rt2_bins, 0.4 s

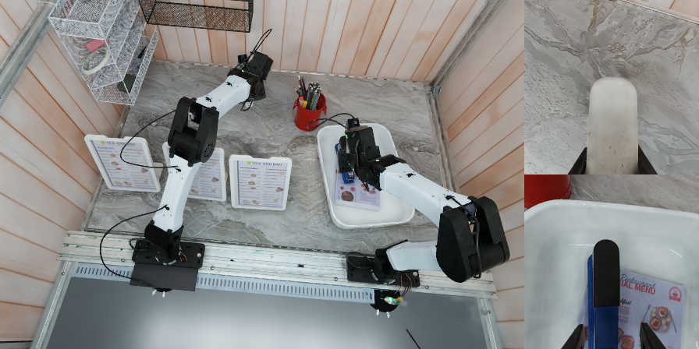R 328 -209 101, 67 -5 -74, 14 -97 18, 42. L 563 137 74, 59 17 -79, 30 -95 2, 30. Camera -188 38 921, 46 2 -89, 8 -100 2

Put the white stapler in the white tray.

0 128 128 128 128 128 128 143 128 128 129 128 128 128 255
